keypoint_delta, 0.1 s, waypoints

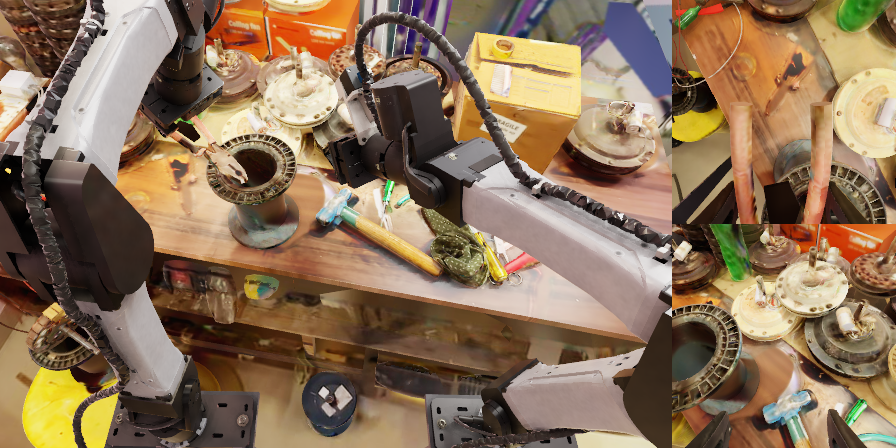R 20 471 451, -45 55 70, 85 3 52, 63. L -228 444 475, -32 91 27, 62 -2 78, 55. Camera 686, 0 84 55, 100 -1 0

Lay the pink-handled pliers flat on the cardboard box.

R459488466480484489479483507 L499500500475500466527499531
